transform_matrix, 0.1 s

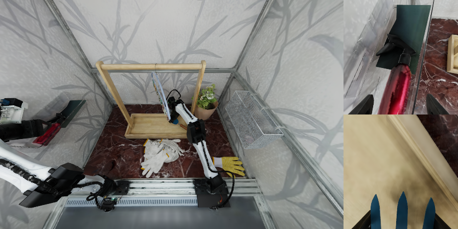R 498 -72 59, 15 14 -98, 78 -62 3, 64. L 195 519 421, 66 25 -71, 23 -97 -13, 62. Camera -48 -58 798, 63 -1 -77, -1 -100 0
right matrix: 0.604 0.782 0.152 0.498 0.771 -0.622 0.137 -0.072 0.202 0.035 -0.979 0.059; gripper: 0.064
left matrix: 0.716 0.225 0.661 0.195 0.070 -0.965 0.253 0.519 0.695 -0.134 -0.706 0.421; gripper: 0.062

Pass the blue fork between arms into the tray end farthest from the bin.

right matrix: 0.637 0.767 0.071 0.485 0.761 -0.641 0.101 -0.085 0.123 -0.010 -0.992 0.040; gripper: 0.023
left matrix: 0.716 0.224 0.662 0.195 0.069 -0.965 0.252 0.519 0.695 -0.134 -0.706 0.421; gripper: 0.064
